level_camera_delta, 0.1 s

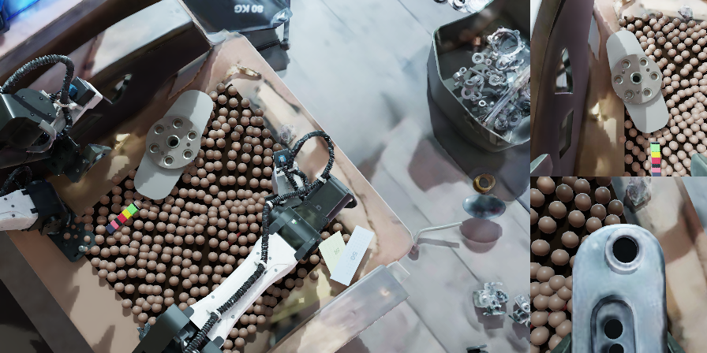R 50 1017 181, -4 88 47, 96 -9 25, 54. L -302 845 260, 40 83 39, 69 0 -72, 93. Camera 1123, 0 98 21, 100 0 0

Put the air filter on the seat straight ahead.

R474500503504516493476 L500500500500500500501
